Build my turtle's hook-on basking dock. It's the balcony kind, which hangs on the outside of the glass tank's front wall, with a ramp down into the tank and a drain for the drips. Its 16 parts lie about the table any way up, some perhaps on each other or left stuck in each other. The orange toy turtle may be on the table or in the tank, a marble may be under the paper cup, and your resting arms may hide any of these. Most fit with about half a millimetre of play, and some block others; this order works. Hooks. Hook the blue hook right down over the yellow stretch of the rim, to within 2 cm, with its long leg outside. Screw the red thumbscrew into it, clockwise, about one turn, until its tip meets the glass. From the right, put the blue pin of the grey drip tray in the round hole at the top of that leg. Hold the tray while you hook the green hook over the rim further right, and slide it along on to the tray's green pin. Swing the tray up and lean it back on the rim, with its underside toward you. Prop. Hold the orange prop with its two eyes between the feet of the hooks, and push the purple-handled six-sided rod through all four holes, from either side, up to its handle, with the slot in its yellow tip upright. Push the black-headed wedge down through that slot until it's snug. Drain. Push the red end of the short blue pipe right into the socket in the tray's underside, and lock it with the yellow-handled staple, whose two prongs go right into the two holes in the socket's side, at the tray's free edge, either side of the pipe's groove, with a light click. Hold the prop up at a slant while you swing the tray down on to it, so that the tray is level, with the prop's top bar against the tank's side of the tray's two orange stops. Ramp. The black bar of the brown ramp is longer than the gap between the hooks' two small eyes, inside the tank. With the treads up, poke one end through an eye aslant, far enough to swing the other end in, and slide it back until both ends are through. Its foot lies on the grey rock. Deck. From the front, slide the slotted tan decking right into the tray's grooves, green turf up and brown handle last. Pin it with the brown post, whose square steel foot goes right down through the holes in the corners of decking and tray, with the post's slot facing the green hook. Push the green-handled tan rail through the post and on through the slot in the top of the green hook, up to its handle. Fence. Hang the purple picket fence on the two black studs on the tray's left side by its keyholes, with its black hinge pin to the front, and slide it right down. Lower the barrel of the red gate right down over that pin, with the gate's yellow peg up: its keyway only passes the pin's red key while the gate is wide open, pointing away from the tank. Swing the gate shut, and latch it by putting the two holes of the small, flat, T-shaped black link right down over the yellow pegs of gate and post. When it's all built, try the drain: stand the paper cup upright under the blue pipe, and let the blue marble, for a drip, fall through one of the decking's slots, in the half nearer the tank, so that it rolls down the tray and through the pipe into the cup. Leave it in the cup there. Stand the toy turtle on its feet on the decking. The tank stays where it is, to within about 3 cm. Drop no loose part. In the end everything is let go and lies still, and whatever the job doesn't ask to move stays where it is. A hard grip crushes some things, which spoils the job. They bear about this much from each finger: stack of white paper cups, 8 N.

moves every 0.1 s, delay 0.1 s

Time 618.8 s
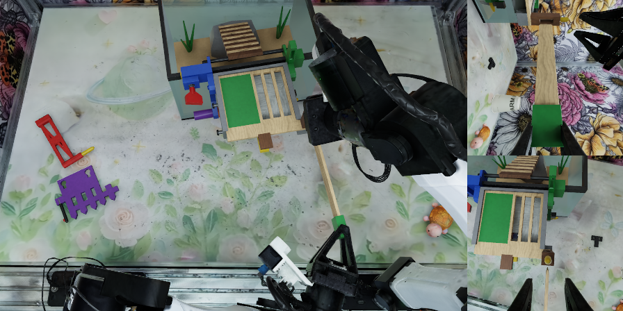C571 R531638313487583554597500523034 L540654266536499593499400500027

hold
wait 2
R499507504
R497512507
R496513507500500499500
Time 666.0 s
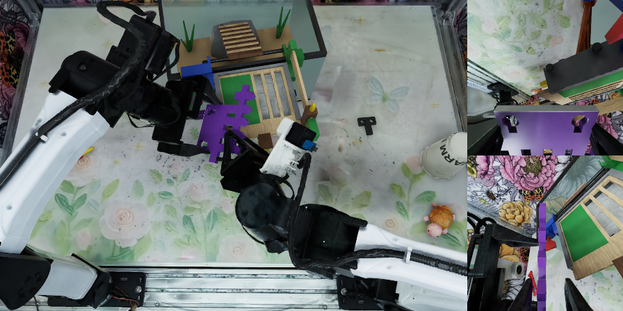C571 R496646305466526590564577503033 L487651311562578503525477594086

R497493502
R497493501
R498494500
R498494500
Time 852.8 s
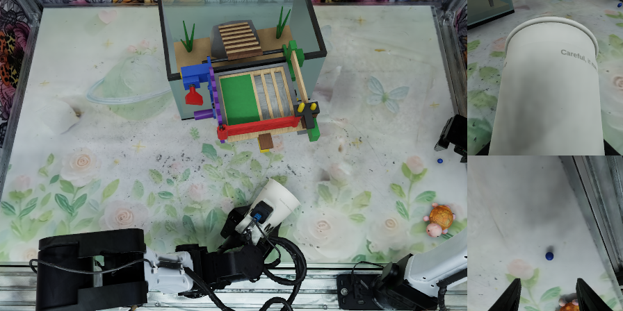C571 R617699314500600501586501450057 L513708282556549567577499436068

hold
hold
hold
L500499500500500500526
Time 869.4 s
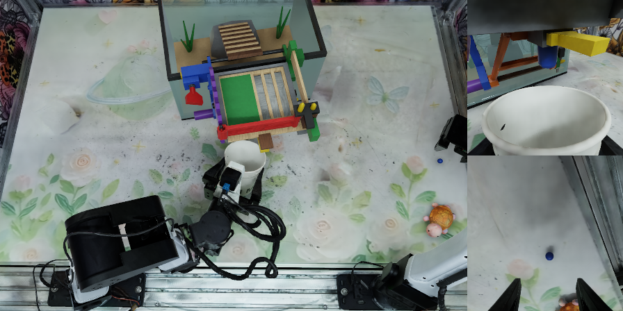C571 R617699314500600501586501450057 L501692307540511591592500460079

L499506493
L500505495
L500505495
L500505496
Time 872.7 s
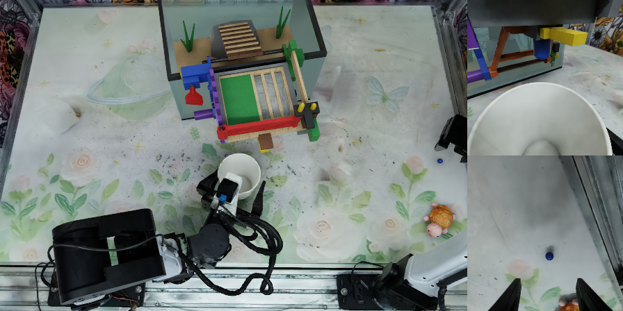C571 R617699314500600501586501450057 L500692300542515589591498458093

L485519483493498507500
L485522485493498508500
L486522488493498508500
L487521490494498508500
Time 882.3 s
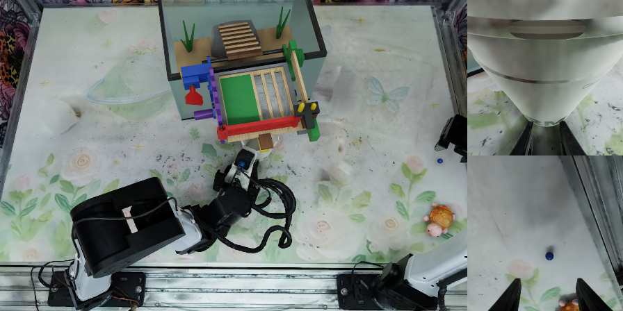C571 R617699314500600501586501450057 L505709314540537584590501457028

hold
L498499494
L495498487
L491495480
L489491477
L491485481501498498500
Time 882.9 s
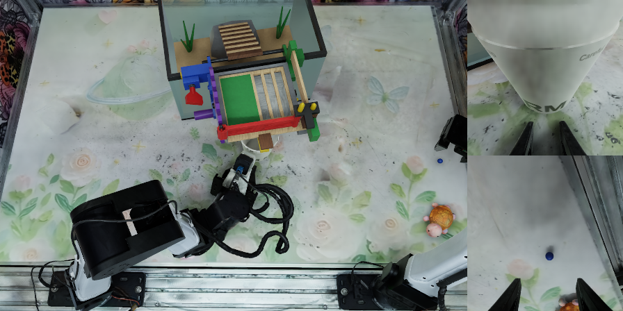C571 R617699314500600501586501450057 L503710310541539583589503455028

L491485485501497497500
L490487488501497498500
L489490489501497498500
L490491491501497498500
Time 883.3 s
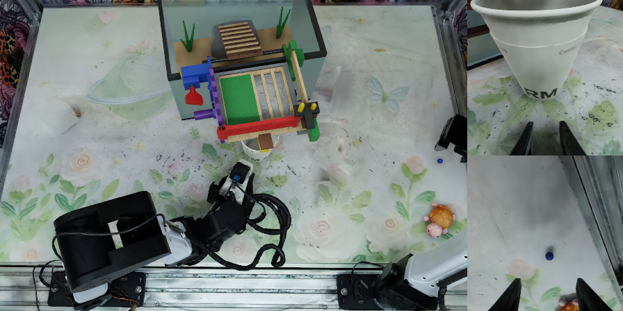C571 R617699314500600501586501450057 L502707306541538583589502454028

L491490491501497498500
L492490491501497498500
L492489491501497498500
L493491493500497498500
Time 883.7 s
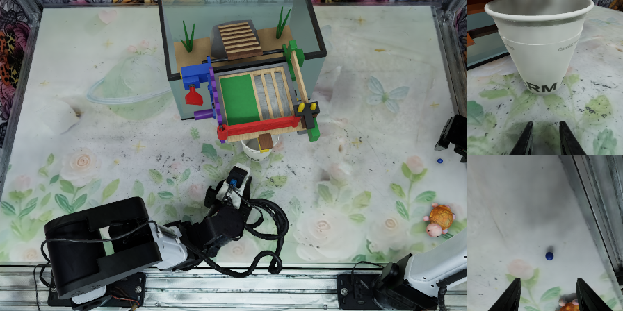C571 R617699314500600501586501450057 L501705303542538583589502454028

L493493496500497498500
L494495497500497499500
L494496498501497499500
L494496498
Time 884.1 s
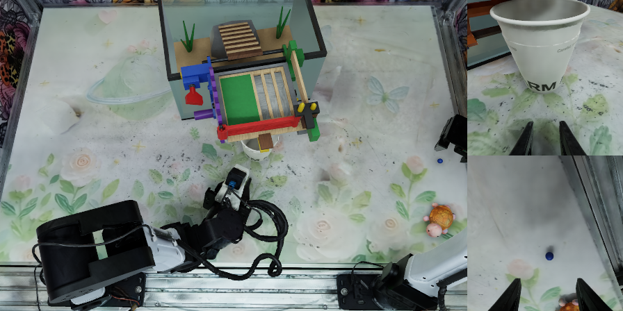C571 R617699314500600501586501450057 L500705303541539583589502455028

L495495498501498498500
L497494499
L499495500
L499497500
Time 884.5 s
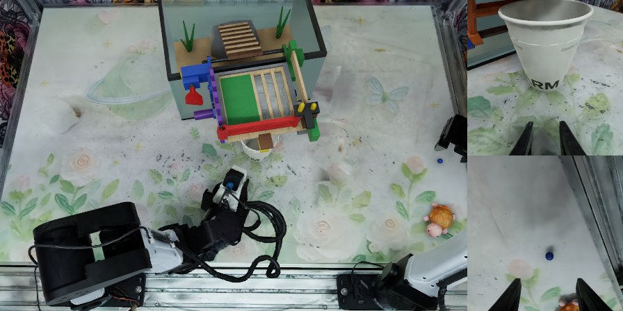C571 R617699314500600501586501450057 L499704302540537584590501456028

hold
hold
hold
hold
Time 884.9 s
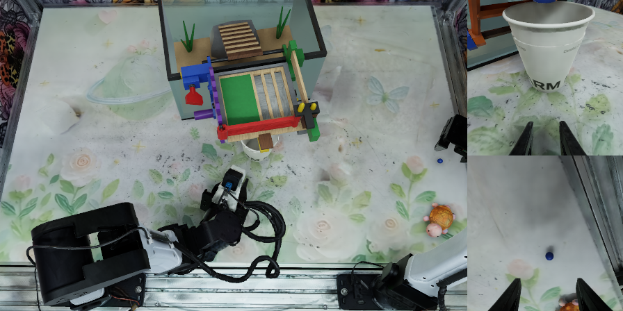C571 R617699314500600501586501450057 L499704302540537584590501457028

hold
R500510499499500500495
R500518498499500500495
R500524498499500500495
R500521498499500500495
R501520501500500500495
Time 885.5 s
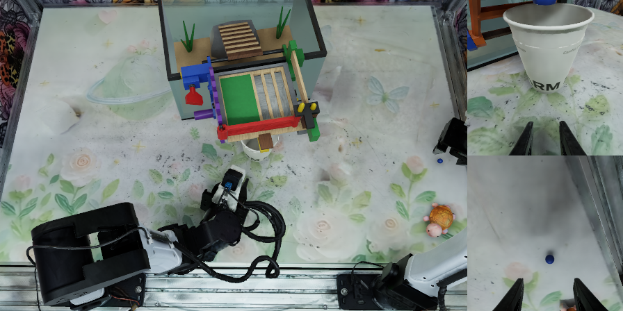C571 R616703313499600500586501450049 L499704302540537584590501457028

R502518502501500500495
R502518501500500500495
R501518500499500501495
R501515499
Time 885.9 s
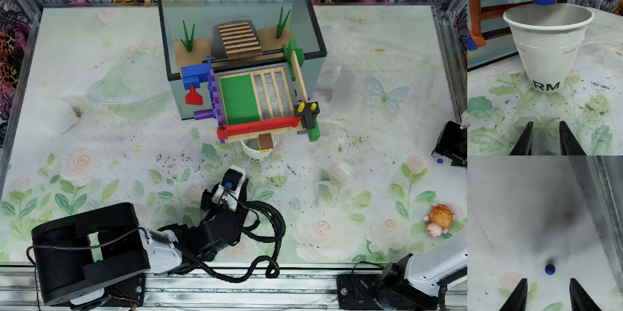C571 R617707314500600501586501450042 L499704302540537584590501457028

R501514499
R501514498
R500516498
R500514498
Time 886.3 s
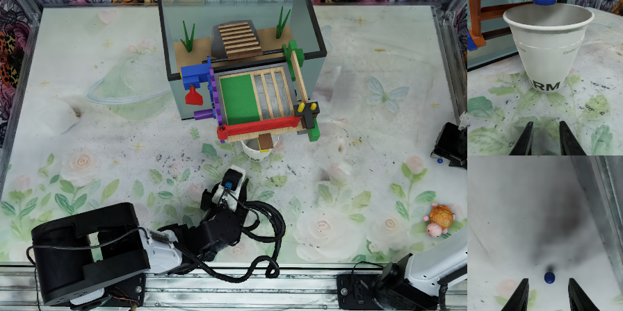C571 R617709314500600501586501449041 L499704302540537584590501457028

R500512498
R501509499
R500508498
R500508498
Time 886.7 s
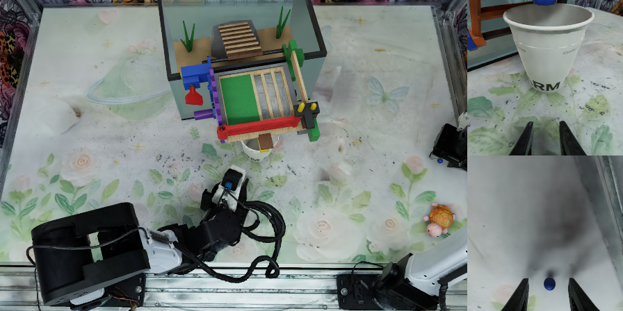C571 R617710314500600502586501449041 L499704302540537584590501457028

R499508497
R499506497
R500504498
hold
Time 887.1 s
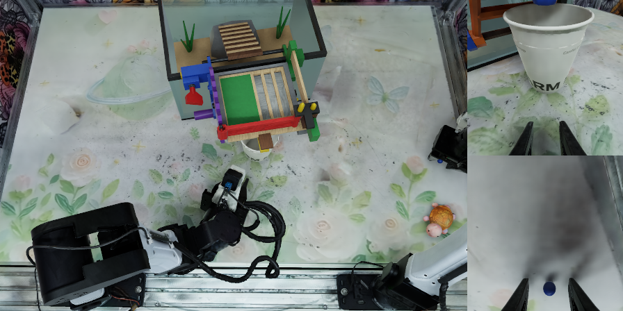C571 R617712314500600500586501449041 L499704302540537584590501457028

hold
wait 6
R500501499500501500495
R500501499500501500495
R499501500500500500495
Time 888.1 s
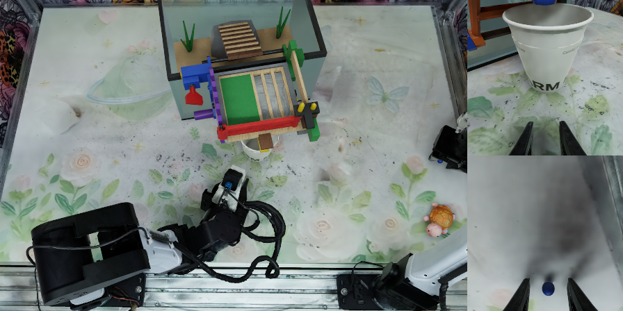C571 R617712313500600500586500449036 L499704302540537584590501457028

R498501500500500500495
R498501500500500500495
R497501500500500500495
R498501500500500500495
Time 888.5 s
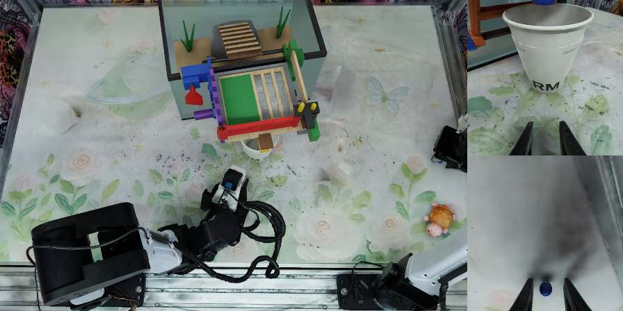C571 R618712313500600500586500449030 L499704302540537584590501457028

R498501499500500501495
R498501499500500501495
R498501499500500501495
R497501500500500501495
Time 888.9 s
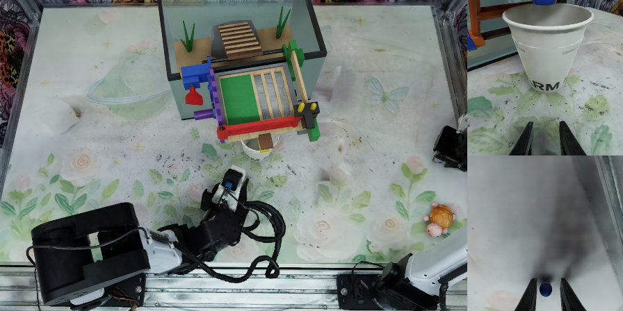C571 R618712314501600501586500449023 L499704302540537584590501457028

R497501499500500501495
R497501499499500501495
R497501499499500501495
R497501499499500501495
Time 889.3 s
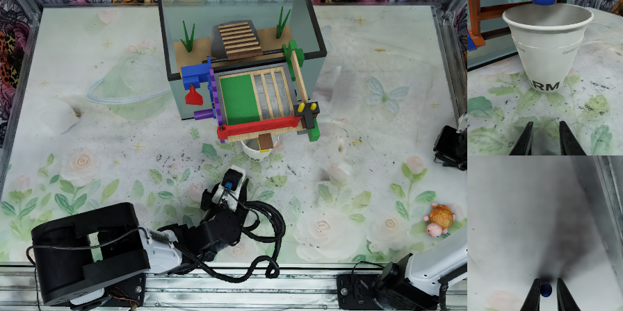C571 R618712314501600501586500449016 L499704302540537584590501457028

R497501499499500501495
R498501499499500501495
R498501498499500501495
R498501498499500501495
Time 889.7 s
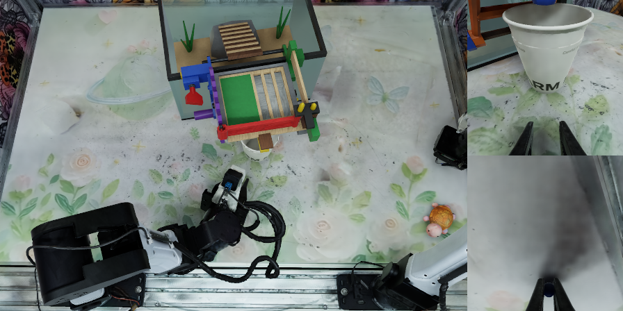C571 R618712314501600501586500449011 L499704302540537584590501457028

R498501498499500501495
R498501498499500501495
R498501498499500501508
R498492498
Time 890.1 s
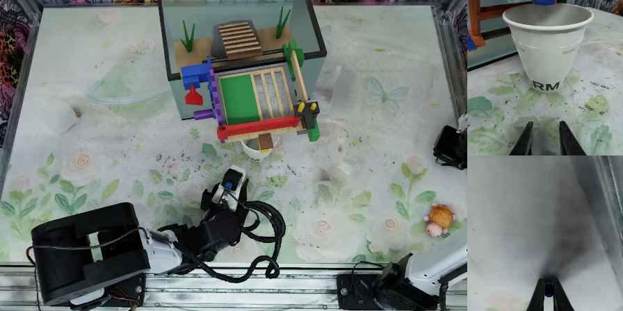C571 R618712314501600501586500449010 L499704302540537584590501457028

R498482498
R498467498
R499452500
R503454505503500498500
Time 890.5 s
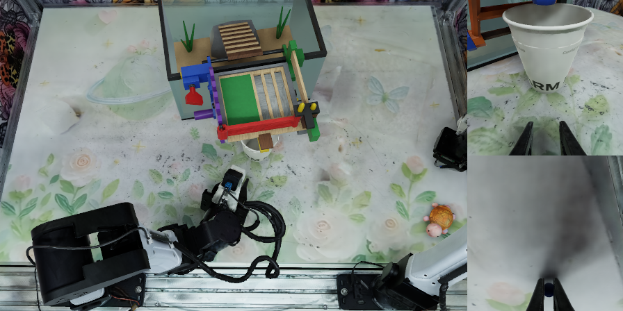C571 R616709312498600497586500449011 L499704302540537584590501457028

R503463504504500497500
R501474501504500498500
R502479502503500498500
R503479505504500497500
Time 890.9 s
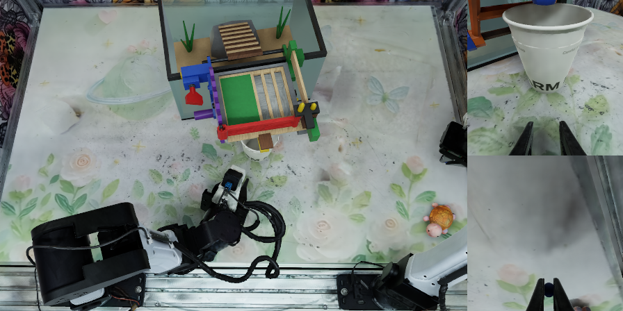C571 R616705312497600496586501449011 L499704302540537584590501457028

R503479506505500497500
R504481506505500497500
R504486505504500497500
R502494503
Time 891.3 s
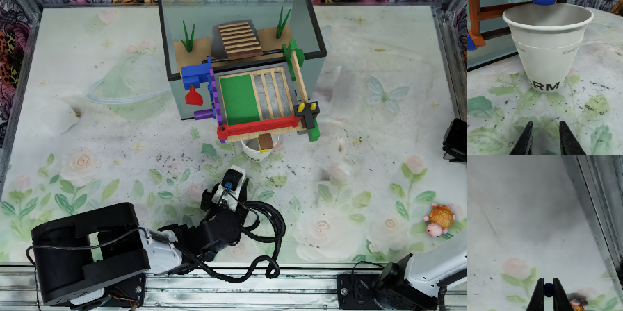C571 R617700313499600500586501449011 L499704302540537584590501457028

hold
hold
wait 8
R488488515503493499500
R477475529507487498500
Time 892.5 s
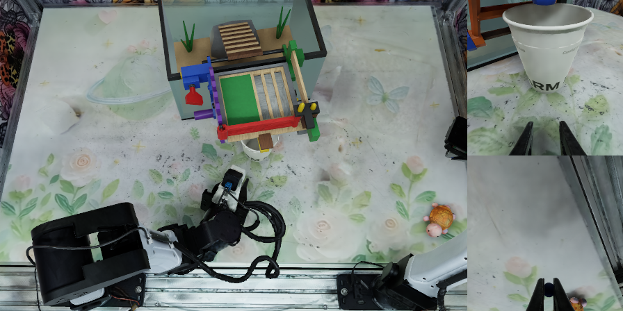C571 R617699314500600501587501450011 L499704302540537584590501457028

R466462539510481498500
R462456538511479498500
R459453531511479498500
R456451527511479499500
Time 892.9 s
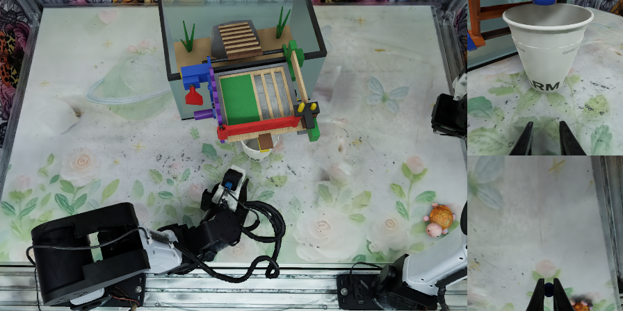C571 R605688328503599512595501470011 L499704302540537584590501457028

R453451522511479499500
R452451519511479500500
R450452513511479500500
R449451510511478500500
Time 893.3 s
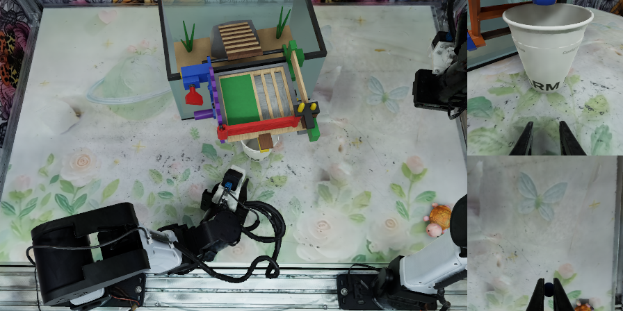C571 R590674337500597523600502492011 L499704302540537584590501457028

R448450505511478500500
R448450503511478501500
R448450497511479501500
R449451494512479501500
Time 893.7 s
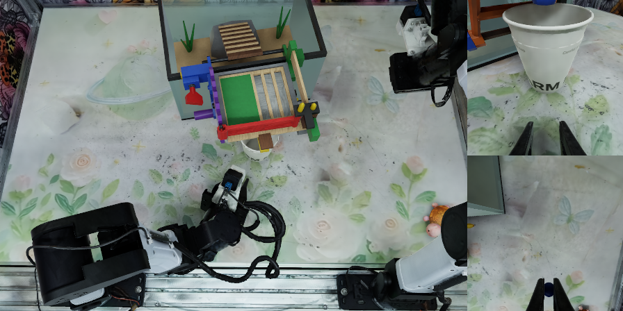C571 R572659340494594533599500516011 L499704302540537584590501457028

R449451488512479502500
R449450485512479502500
R450453482511479502500
R449456480510478502500
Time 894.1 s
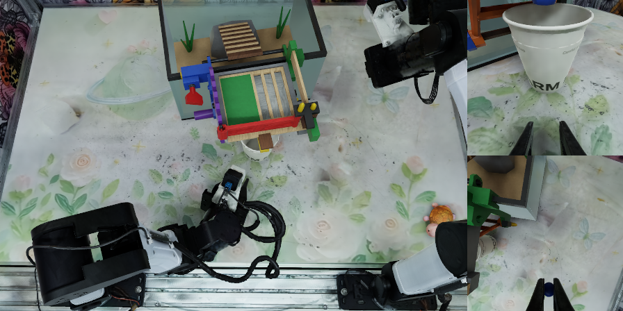C571 R555645338485590542593498537011 L499704302540537584590501457028

R452469482507480502500
R455479486504482501500
R462488491501485501500
R461497497499486500500
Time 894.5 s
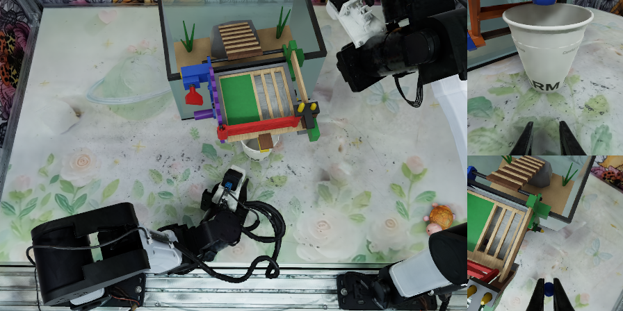C571 R539635333475586544583496555011 L499704302540537584590501457028

R459507501496486498500
R456512501494485497500
R455514501494486498500
R457514501494486498500
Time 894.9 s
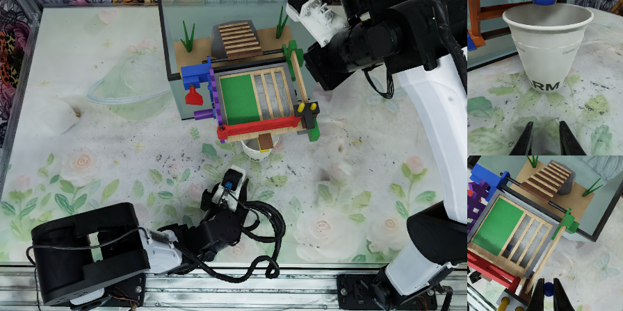C571 R525637334471588537574496567011 L499704302540537584590501457028

R463514499495488498500
R467522502496490499500
R473529502496493499500
R481526504497495499500
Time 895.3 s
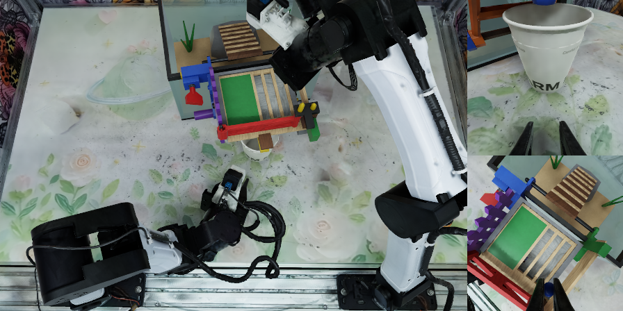C571 R514643333470591528566499575011 L499704302540537584590501457028

R483523509500497501500
R485521512502498502500
R486523511
R487513510503499503500
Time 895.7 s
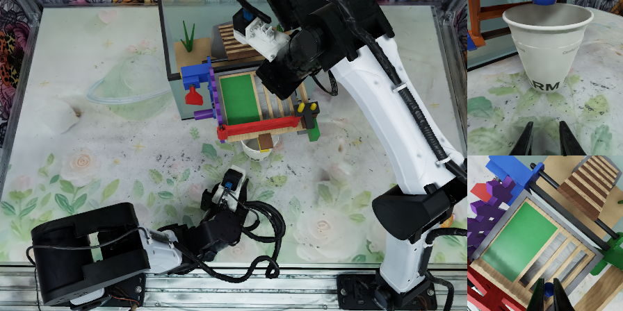C571 R511653334472593523565500576011 L499704302540537584590501457028

R489503511505499505500
R492499511505500505500
R494501509504500504500
R496501508504500504500
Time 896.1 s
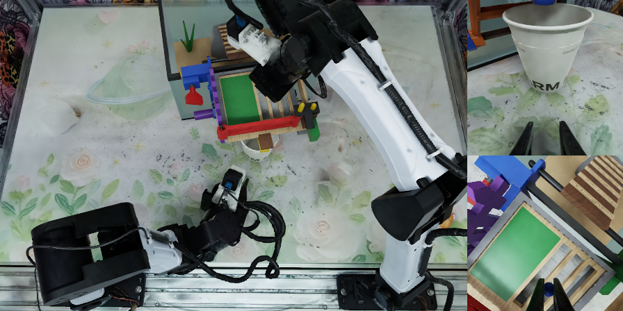C571 R509656336471593525564500577011 L499704302540537584590501457028

R496501508503500503500
R497501508503500503500
R497497507503500504500
R498498506503500503500
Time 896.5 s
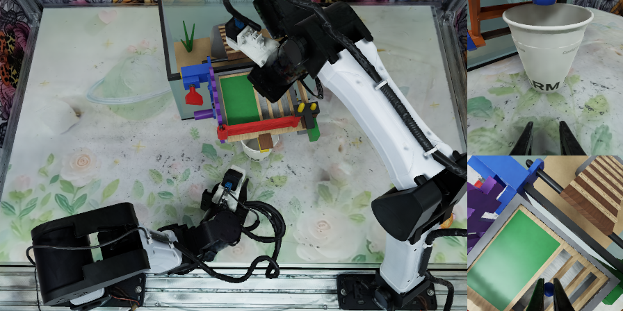C571 R508658337471592525564499577011 L499704302540537584590501457028

R498498504502500503500
R499496504502500503500
R499495504502500503500
R499495503502500503500
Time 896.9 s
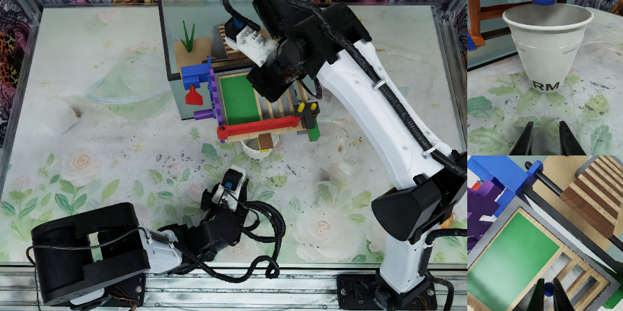C571 R508658338470592526564499577011 L499704302540537584590501457028

R499496502502500502500
R500496501
R500495501
R500496500
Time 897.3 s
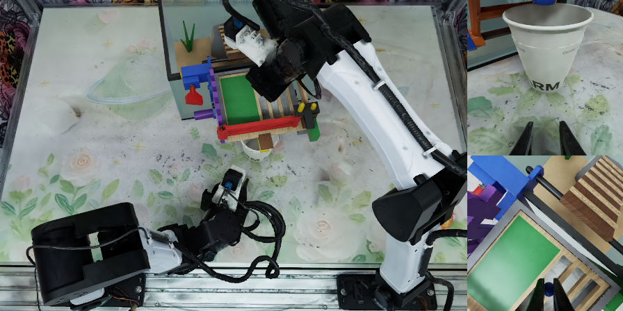C571 R507658338469591527564499577011 L499704302540537584590501457028

R501498500
hold
hold
hold
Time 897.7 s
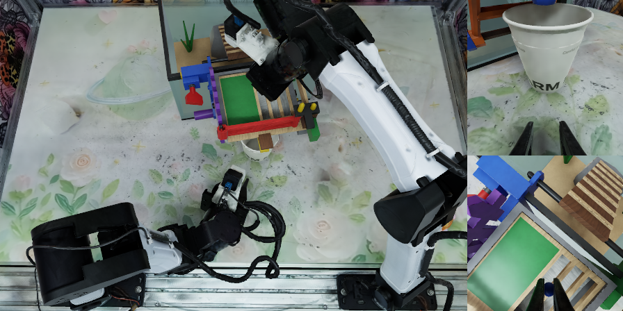C571 R507657338469591527564499577011 L499704302540537584590501457028

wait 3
R501504501
R501506501
R501507502
R500506503
R499504503
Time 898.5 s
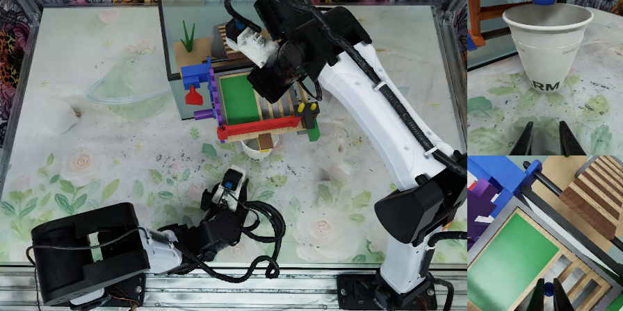C571 R508660338470592526565500576011 L499704302540537584590501457028

R499503503
R498500503
R498498503
R499498502
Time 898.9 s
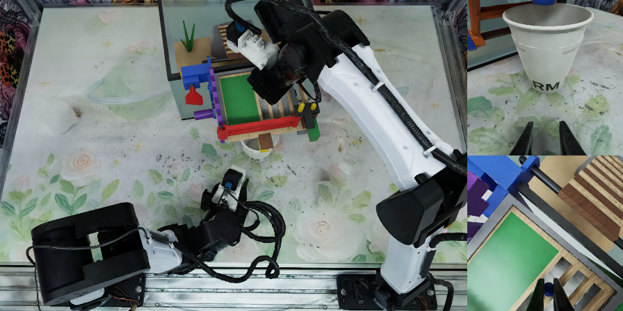C571 R508661339469591526565500576011 L499704302540537584590501457028

R499498501
R499498501
hold
hold
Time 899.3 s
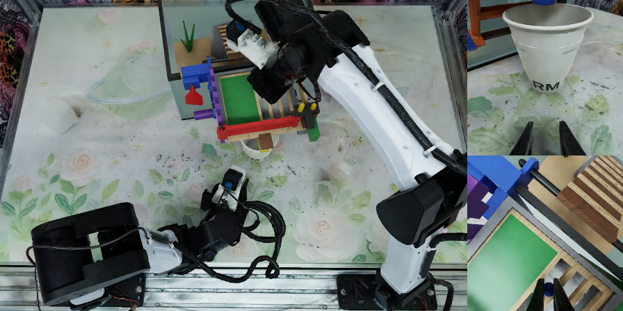C571 R508661339469591527564499576011 L499704302540537584590501457028

hold
R500499500500499499514
R500499500500500500509
hold
hold
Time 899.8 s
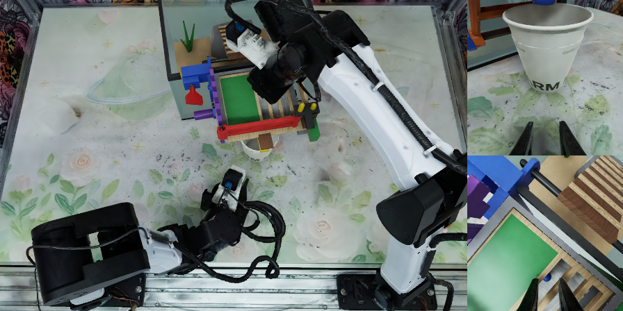C571 R508661339469591527564499577020 L499704302540537584590501457028

hold
hold
hold
hold
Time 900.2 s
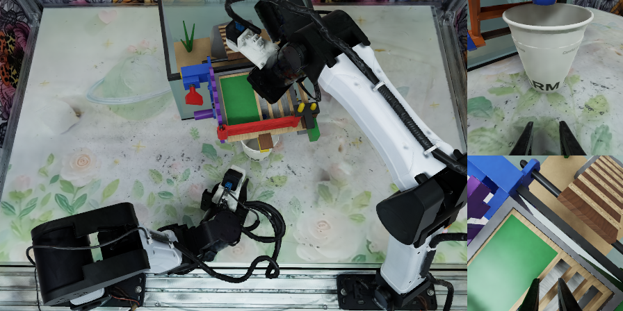C571 R508661339469591527564499577020 L499704302540537584590501457028

hold
hold
hold
hold
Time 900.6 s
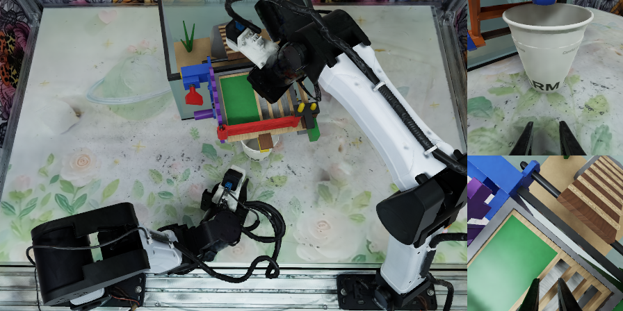C571 R508661339469591527564499577020 L499704302540537584590501457028

hold
hold
hold
R503489498
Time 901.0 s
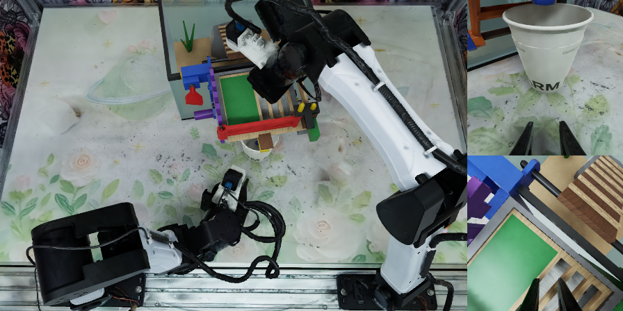C571 R508661339469591527564499577020 L499704302540537584590501457028

R505478495
R509466492
R512464488
R519469484497501498500
